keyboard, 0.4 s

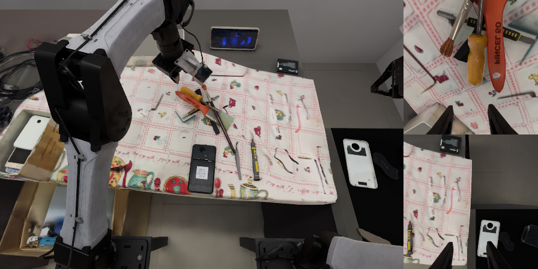R 366 329 257, 0 91 41, 100 1 -2, 41. L -70 470 420, 10 99 9, -61 13 -78, 43. Camera 551, -1 90 43, 100 1 0

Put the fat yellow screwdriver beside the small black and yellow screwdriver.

L> d3 f3 w3 e2
